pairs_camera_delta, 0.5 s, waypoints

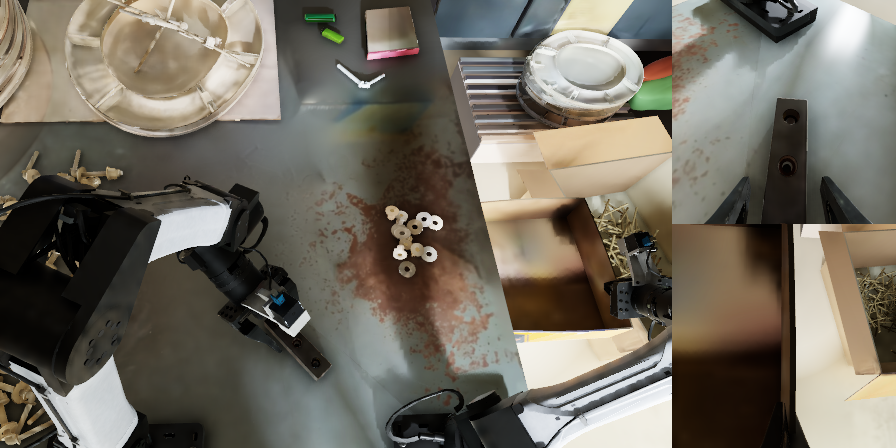R 532 123 871, -9 -7 99, 99 -7 8, 3. L -73 160 669, 56 74 38, -63 67 -38, 52. Camera 717, 9 -43 -90

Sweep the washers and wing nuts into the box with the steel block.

R: grip=-3 | L: position x=+1 y=+2 z=+1 rotation rx=-1.0 ry=+0.0 rz=-0.5 grip=-1
